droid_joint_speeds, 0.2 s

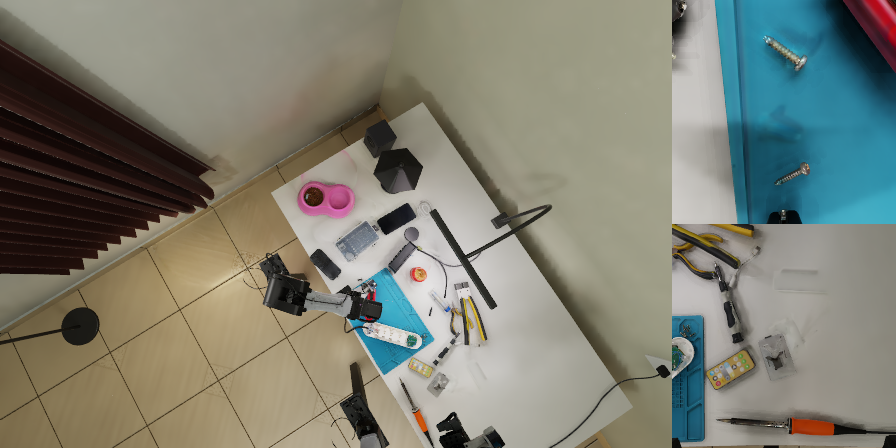R joints -12 77 98 -84 -6 -12, 274 -343 309, 47 2 -88, 1 -100 -1, 95. L joints -46 98 54 -49 1 -50, 183 110 17, -3 2 -100, 6 -100 -3, 4. Camera 207 216 1360, 7 12 -99, 85 -52 -1

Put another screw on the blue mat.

[0.00, 0.00, 0.00, 0.00, 0.00, 0.00, 0.00, 0.00, 0.01, -0.03, 0.03, 0.01, 0.00, 0.99]
